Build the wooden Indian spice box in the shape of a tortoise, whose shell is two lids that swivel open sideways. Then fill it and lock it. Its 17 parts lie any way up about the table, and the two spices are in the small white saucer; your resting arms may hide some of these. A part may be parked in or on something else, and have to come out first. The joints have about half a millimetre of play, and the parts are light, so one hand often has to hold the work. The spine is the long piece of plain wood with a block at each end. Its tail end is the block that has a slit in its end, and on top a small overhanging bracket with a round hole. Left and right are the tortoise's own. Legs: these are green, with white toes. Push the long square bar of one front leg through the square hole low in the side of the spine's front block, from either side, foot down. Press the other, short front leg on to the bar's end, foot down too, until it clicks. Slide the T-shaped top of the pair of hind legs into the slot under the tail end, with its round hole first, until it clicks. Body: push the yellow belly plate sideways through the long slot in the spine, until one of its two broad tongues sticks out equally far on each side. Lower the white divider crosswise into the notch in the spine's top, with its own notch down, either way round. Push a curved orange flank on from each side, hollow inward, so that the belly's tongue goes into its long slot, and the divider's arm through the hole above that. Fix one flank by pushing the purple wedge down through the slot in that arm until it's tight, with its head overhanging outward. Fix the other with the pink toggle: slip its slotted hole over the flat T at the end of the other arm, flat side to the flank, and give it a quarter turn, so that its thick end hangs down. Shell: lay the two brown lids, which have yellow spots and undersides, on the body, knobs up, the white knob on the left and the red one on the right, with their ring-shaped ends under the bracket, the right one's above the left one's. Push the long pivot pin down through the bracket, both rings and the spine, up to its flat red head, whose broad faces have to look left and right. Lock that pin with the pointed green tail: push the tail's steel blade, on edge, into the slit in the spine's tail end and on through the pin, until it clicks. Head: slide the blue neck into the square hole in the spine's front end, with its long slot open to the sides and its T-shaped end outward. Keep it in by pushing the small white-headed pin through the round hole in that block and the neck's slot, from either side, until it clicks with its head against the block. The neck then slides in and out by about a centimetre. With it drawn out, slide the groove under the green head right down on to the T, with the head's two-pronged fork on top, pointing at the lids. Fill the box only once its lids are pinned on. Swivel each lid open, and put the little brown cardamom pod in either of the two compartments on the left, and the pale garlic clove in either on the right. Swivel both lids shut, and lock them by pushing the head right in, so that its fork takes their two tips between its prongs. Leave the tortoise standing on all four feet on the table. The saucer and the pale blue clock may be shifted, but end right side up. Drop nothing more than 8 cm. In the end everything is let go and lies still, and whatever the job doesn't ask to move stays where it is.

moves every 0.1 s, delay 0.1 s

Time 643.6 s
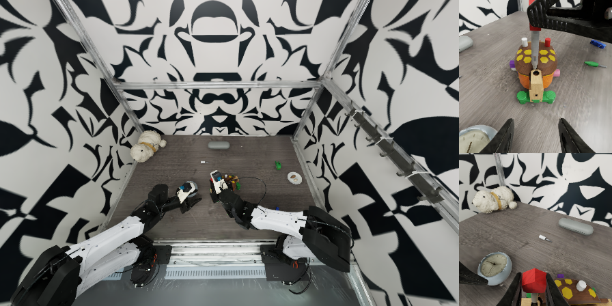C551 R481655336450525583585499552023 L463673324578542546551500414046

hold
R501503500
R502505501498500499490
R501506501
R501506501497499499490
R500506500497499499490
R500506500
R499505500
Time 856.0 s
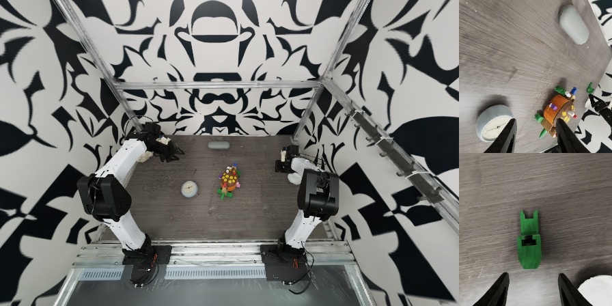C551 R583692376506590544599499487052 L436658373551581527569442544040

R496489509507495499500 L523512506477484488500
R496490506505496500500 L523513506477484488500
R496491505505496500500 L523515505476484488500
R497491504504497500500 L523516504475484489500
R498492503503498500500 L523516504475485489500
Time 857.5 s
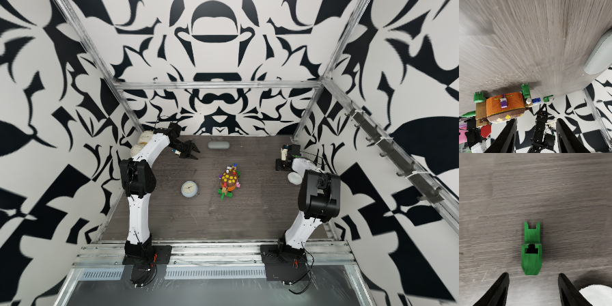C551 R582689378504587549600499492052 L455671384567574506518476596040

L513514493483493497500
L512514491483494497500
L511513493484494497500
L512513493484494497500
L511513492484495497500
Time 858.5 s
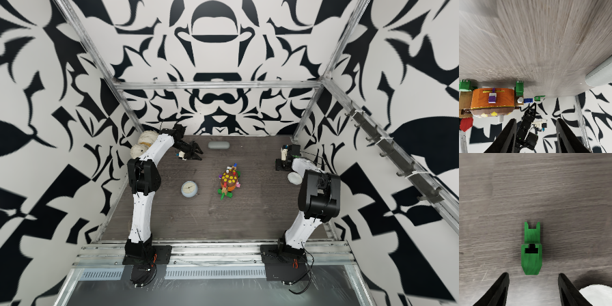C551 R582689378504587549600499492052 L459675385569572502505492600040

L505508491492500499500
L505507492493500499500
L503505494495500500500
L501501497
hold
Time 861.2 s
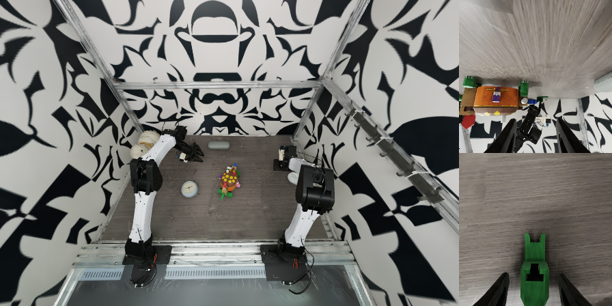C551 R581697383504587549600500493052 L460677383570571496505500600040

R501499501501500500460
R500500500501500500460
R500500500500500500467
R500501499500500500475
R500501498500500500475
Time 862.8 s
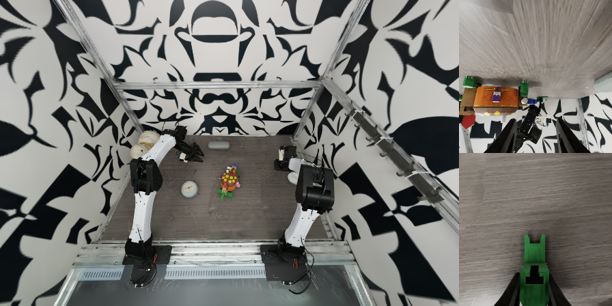C551 R582697383504587549600500492026 L460677383570571496505500600040

hold
R500486500 L498498501500500500513
R500472500 L495497501501500500513
R487468506501494501490 L496497501501500500507
R474465514503488501490 L497499500
R471469515504486501490 L497499500
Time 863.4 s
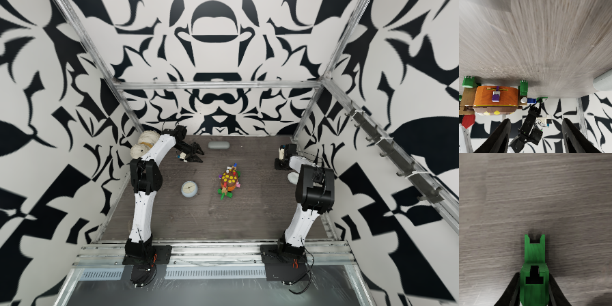C551 R580693384503588547600500494026 L460676383570571497506499600053

R463473516504482502490 L498499500
R460479516503480502490 L497499500
R465483514503482502490 L497499500
R461487514502480502490 L497499500
R458494511501479503490 L498500500
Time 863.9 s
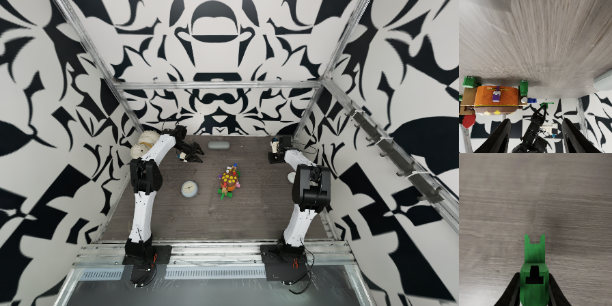C551 R567685390492586551599501514026 L460676383570571497506499600053

R463498509500481502490
R459496508500480503490
R457494509501479503490
R461493508502481503490
R457494506502480503490
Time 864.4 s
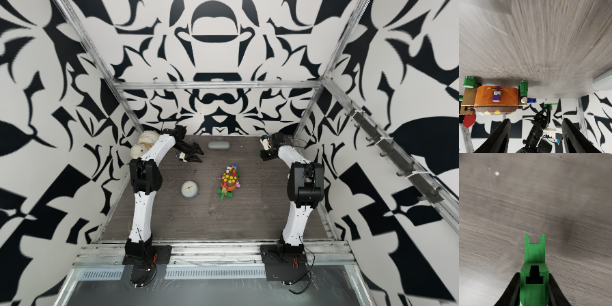C551 R553683395480585548593502535026 L460676383570571497506499600053

R455495504501479503490
R460495505501481503490
R457494503502480504490
R455494501502479504490
R459495500502481504490
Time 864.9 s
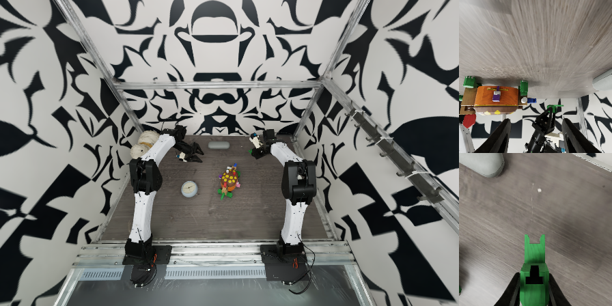C551 R538681397468584544584503554026 L460676383570571497506499600053

R456495499502479504490
R454495497502479504490
R459495498502481504490
R456495495502480505490
R454496493502479505490
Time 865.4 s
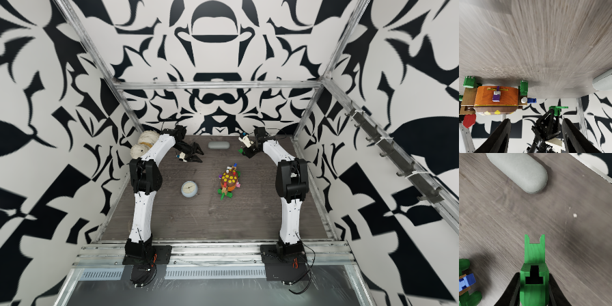C551 R523679397457582539570503571026 L460676383570571497506499600053

R459496494502481505490
R456496492503480505490
R454496490503479505490
R459496490503481505490
R456496488503479506490
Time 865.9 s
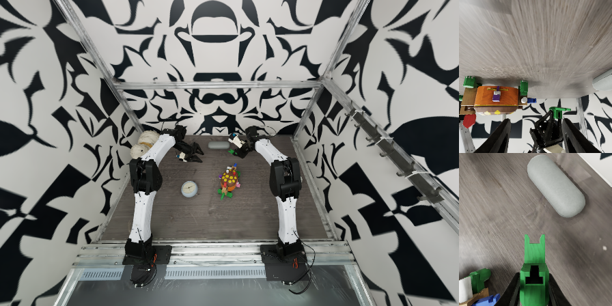C551 R507678395447579531554502584026 L460676383570571497506499600053

R455497486502479506490
R460497488502481506490
R458497484502480506490
R456497481502479506490
R460497483502481506490
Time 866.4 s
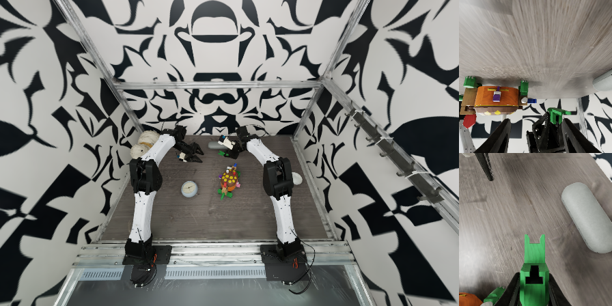C551 R492677391439576522535501594026 L460676383570571497506499600053

R461499482502481507490
R465500481502482507490
R469500483502484506490
R472499485501486506490
R479498489501489505490
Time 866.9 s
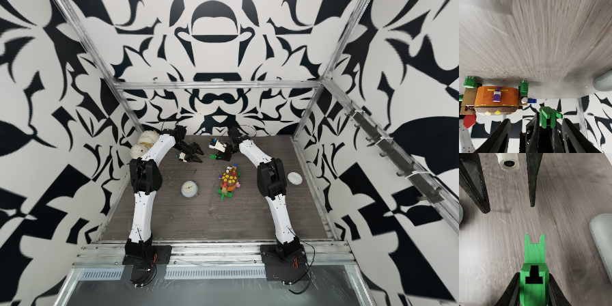C551 R480678386432573513517499598026 L460676383570571497506499600053

R484502491500491505490
R488506492500492504490
R489508492500493504490
R488508492500493504490
R487508492500493505490
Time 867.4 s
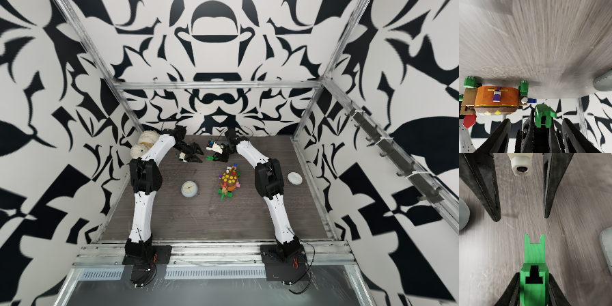C551 R477678385431572510512498599026 L460676383570571497506499600053

R488510492500493504490
R488513491499493504490
R490512492499494504490
R492509493499495503490
R493506494499496503490
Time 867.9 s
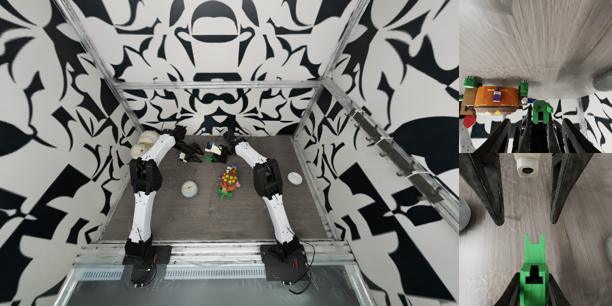C551 R475681384430571508509497600026 L460676383570571497506499600053

R494505494499496503490
R494504494499496503490
R494505494498496503490
R495504494498496503490
R497504496499497502490
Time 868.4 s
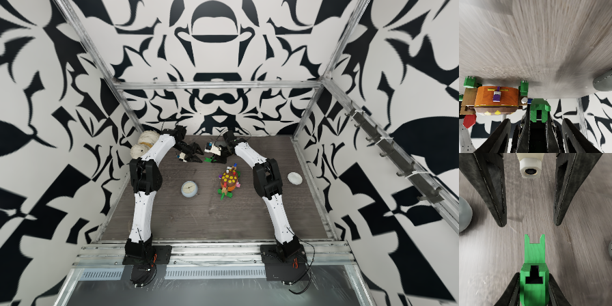C551 R474681383429570507507498600026 L460676383570571497506499600053

R499501498
hold
hold
hold
hold
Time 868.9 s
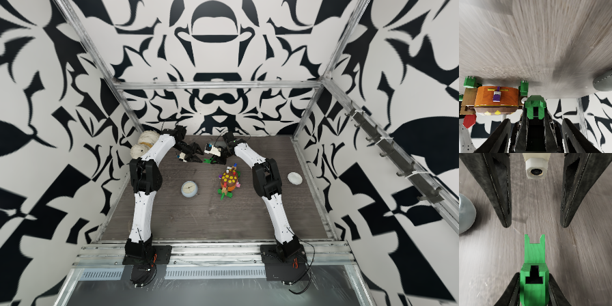C551 R473682382427568505505499600026 L460676383570571497506499600053

L504503499
L509506498500500501500
L511508499
L512505501
L513503503
L511502503
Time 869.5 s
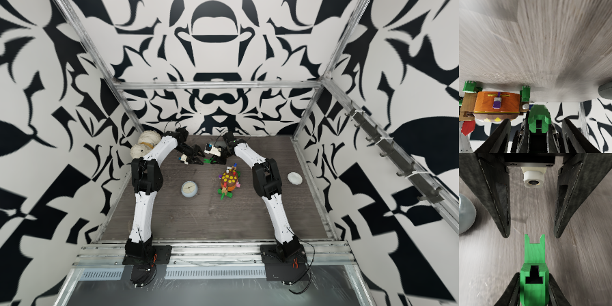C551 R473682382427568505505499600026 L462681382569572495506501600053

L509500504
L508501503
L508500503
L509500503
L507498503
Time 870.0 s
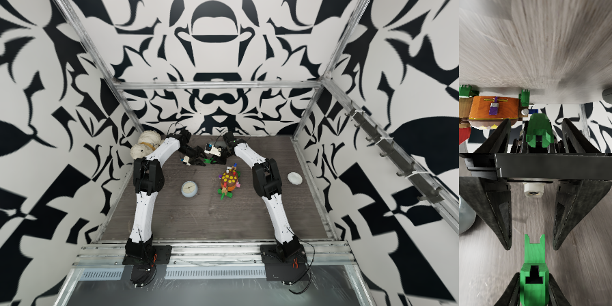C551 R473682382427568504505499600026 L464683382569572495506501600053

L505497502
L503496502
L502495502
L502495502
L502495501
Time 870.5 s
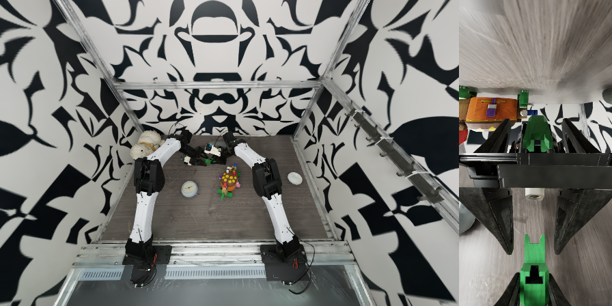C551 R473682382427568504505499600026 L465684382569572496505500600053

L502495501
L502496500
L501496500
L500496501500500500460
L500498501500500500460
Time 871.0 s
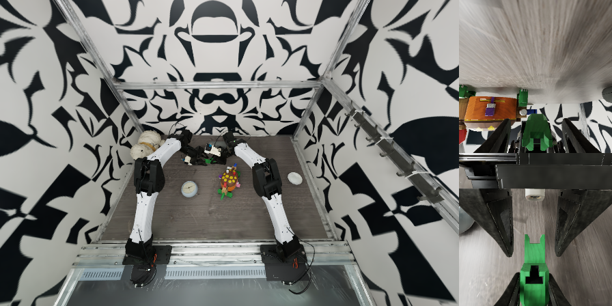C551 R473682382427568504505499600026 L466683382569572497505500600035

L500499501500500500465
L500499501500500500477
L500499501500500500477
L500499501500500500477
hold
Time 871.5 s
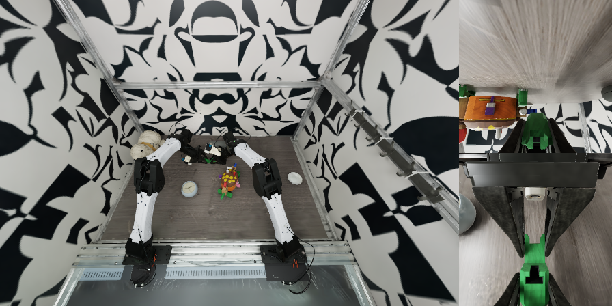C551 R473682382427568505505498600026 L466683383569572497505499600023

hold
hold
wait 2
R501501499499501499521
R501501499499501499521
R501501499499501499519
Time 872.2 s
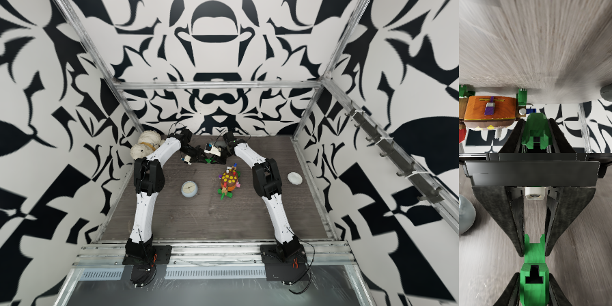C551 R474682382428569505505499600045 L466682383569573498505498600023

R499498500 L500504498
R498496501 L500505498
R498496501 L499505498
R509487501 L499505498
R520479501 L499505498
R527470499 L500505498
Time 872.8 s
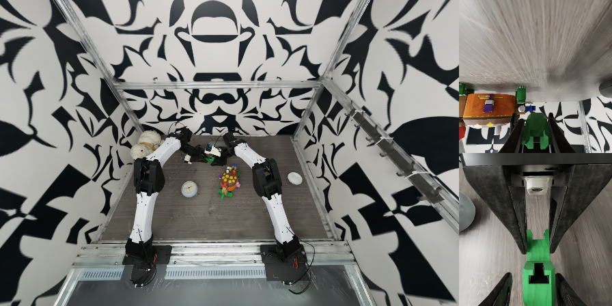C551 R475683382429570504506500600045 L466681383569572498505498600023

R531462499 L500505498
R522468498502498503500 L499505498
R509479495502497503500 L499505498
R505483494499499502500 L500504502504502499490
R507483493496502501500 L500503506508504498490
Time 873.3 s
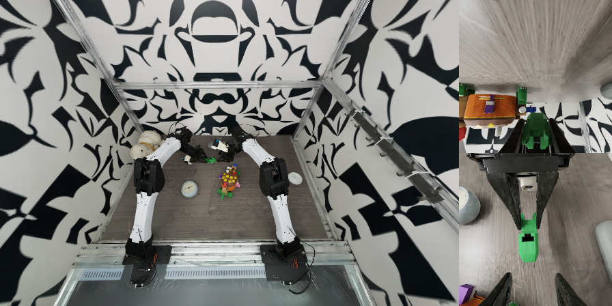C551 R485675383429570507509500600045 L466682383569572497505499600023

R504482493491507501500 L502501511515508496490
R499480495488511501500 L504496516522511495490
R495482497486515500500 L506495518526513494490
R496484500486518500500 L506493519528514494490
R496488500485520499500 L506488520530514494490
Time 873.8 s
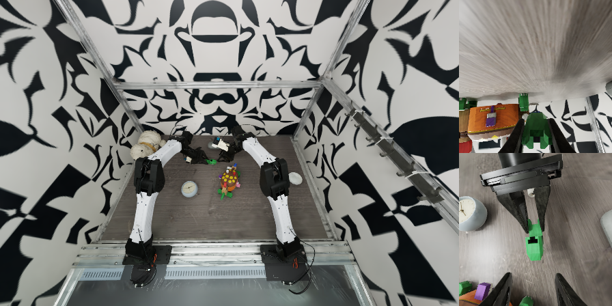C551 R485672381430572505520513597045 L467687384572570499514487598023

R495490499484521498500 L505485521531514494490
R496488500484521498500 L505483521532514494490
R496485502485521499500 L504479521533514494490
R496486503486522499500 L504477521534513494490
R497491502485522499500 L503475521534513494490
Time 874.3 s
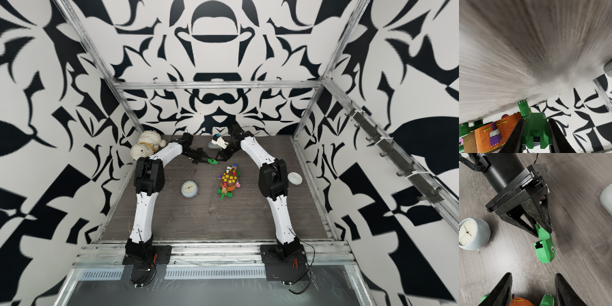C551 R484670381435575507545532583045 L470690387577564505529459586023

R497493501485523498500 L502472521535513494490
R496491502486523499500 L502467522537513494490
R496491503486523499500 L501466521537512495490
R496491503487523499500 L502465520538512495490
R496491503487523499500 L502464521539512495490
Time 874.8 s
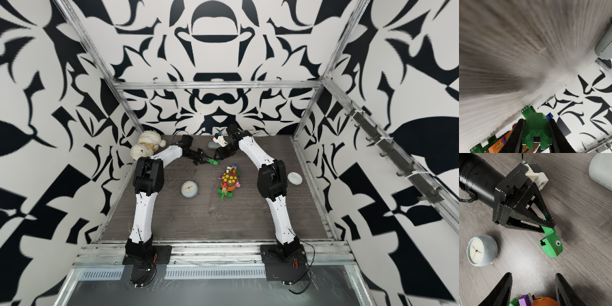C551 R483670380439579509566544560045 L471691390581558510537436567023

R497495502487523499500 L502463520539512495490
R497496502487524499500 L501464520539512496490
R497497503487524499500 L501463519539512496490
R497496503488524500500 L501462518540511497490
R497495504489524500500 L501462517540511497490
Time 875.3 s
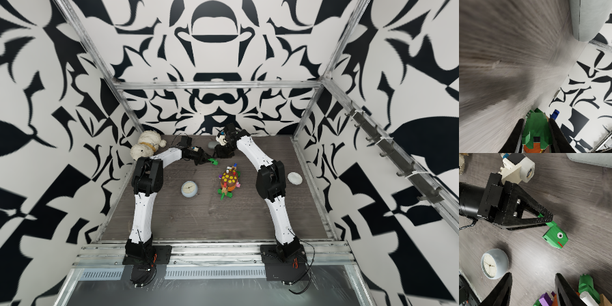C551 R482669380444582511580551531045 L472690392585551515542418540023

R497498504488524500509 L501461516540511497490
R497497504489525500509 L500460517541511497490
R496497504489525500505 L500461516541510497490
R497499504489525500500 L499461515541510497490
R497498504490525500500 L499460514542510497490
